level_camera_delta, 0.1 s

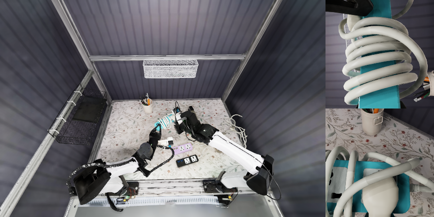R 82 646 412, -41 61 68, 82 -8 56, 14. L -28 663 385, 32 -11 94, -9 99 14, 30. Camera 912, 0 78 63, 100 1 0

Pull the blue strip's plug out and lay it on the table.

R501470499509501506486 L497508501499498503470
